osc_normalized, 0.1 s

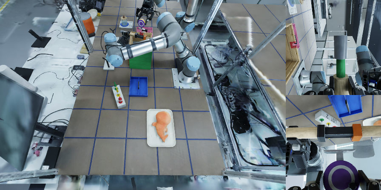R 452 188 455, 29 81 -52, -94 34 0, 56. L 561 191 356, -34 -94 -2, 0 -2 100, 24. Camera 455 1131 1014, -2 -48 -87, -100 -1 3

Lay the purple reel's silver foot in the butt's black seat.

[0.004, 0.009, -0.006, 0.000, 0.000, 0.000, 0.62, 0.000, 0.000, 0.000, 0.000, 0.000, 0.000, 1.00]
